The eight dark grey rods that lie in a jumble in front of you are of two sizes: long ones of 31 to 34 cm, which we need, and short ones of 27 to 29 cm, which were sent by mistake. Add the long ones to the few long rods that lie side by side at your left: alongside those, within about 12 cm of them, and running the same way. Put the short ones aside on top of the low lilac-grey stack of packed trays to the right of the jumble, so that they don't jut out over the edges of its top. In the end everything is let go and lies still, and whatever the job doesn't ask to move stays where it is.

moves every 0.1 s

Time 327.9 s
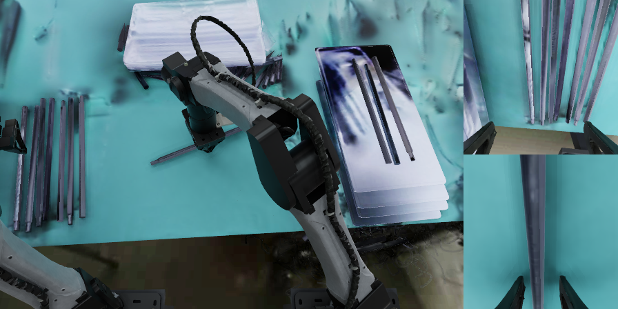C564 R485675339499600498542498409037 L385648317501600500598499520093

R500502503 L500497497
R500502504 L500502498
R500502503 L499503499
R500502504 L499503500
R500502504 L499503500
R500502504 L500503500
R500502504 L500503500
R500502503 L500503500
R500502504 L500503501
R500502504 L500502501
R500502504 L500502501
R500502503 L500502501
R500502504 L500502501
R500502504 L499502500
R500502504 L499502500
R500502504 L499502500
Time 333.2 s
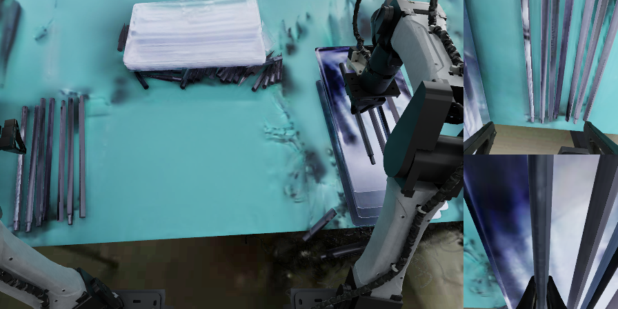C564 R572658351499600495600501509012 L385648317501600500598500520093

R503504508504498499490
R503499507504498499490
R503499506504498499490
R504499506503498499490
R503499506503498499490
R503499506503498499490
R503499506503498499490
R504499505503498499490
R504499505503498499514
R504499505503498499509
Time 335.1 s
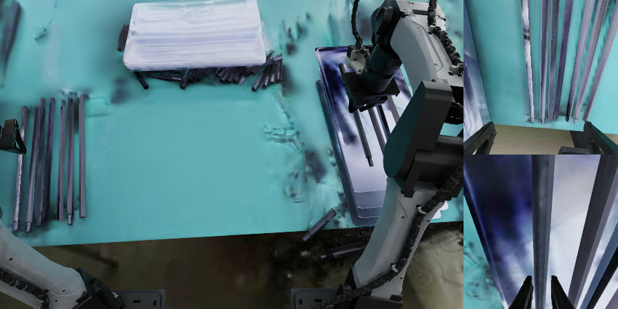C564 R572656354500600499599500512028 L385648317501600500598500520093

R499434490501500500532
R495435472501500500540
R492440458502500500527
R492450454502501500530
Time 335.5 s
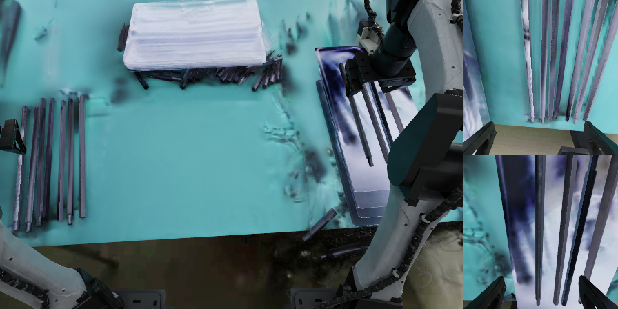C564 R572640352501600507599498512080 L385648317501600500598500520093

R493455461504501500517
R495471474502501500508
R496485481
R497493485497501501500
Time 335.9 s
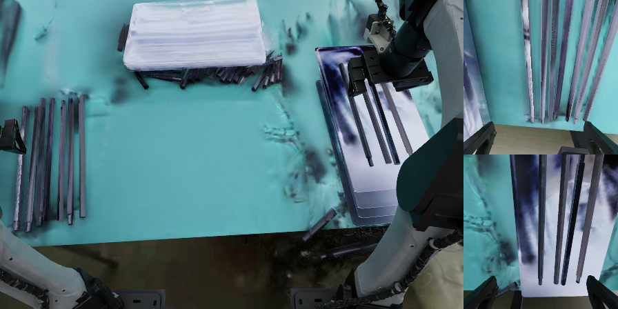C564 R571633347502599512599496512092 L385648317501600500598500520093

R497494486497501501500
R497493486497501501500
R497491487497501501500
R498491489
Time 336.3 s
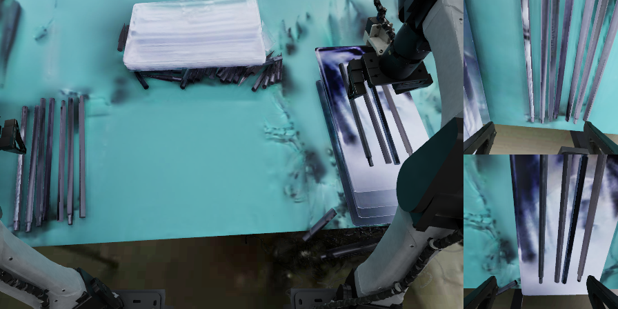C564 R571633345502600509599497512092 L385648317501600500598500520093

R498491491
R499491495
R499493499
R500496501
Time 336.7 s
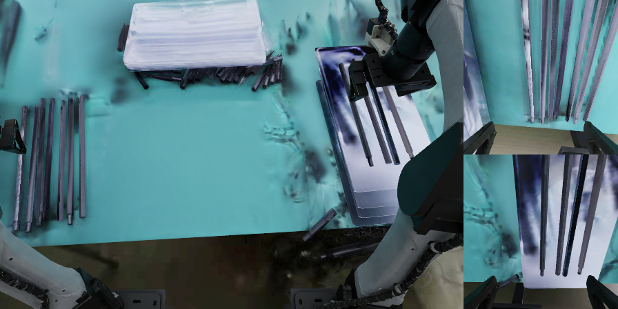C564 R571631343502600508599497512092 L385648317501600500598500520093

R500499502
hold
hold
hold
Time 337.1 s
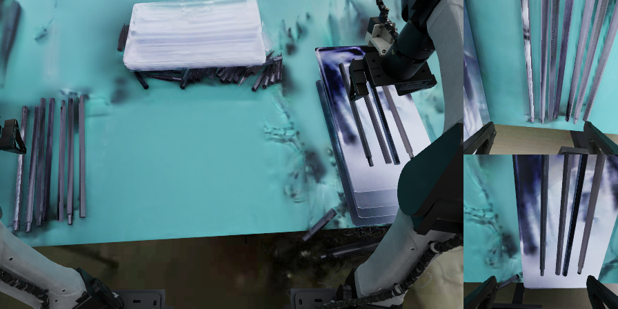C564 R571631343502600508599497512092 L385648317501600500598500520093

hold
hold
hold
hold
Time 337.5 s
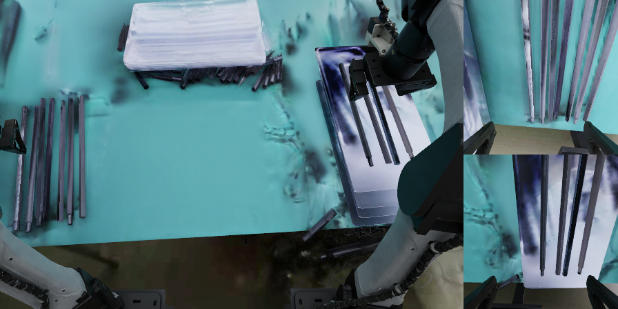C564 R571631343502600508599497511092 L385648317501600500598500520093

hold
hold
hold
hold
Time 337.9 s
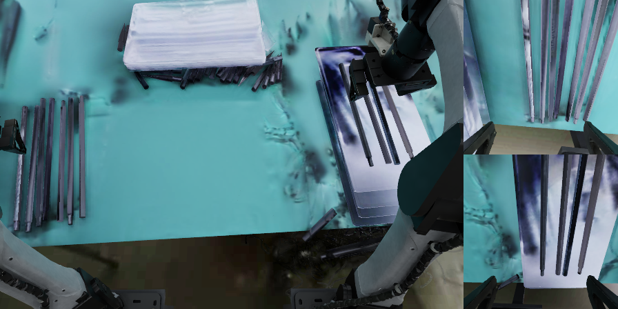C564 R571631343502600508599497511092 L385648317501600500598500520093

hold
hold
hold
hold
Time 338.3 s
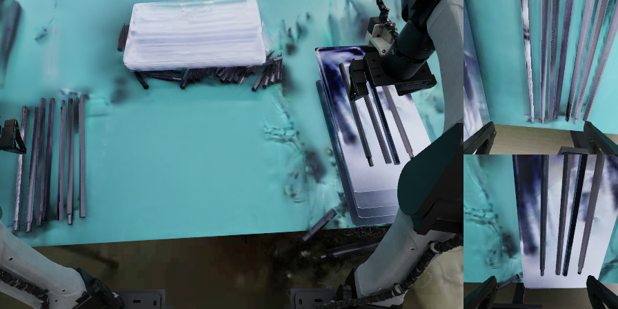C564 R571631343502600508599497511092 L385648317501600500598500520093

done
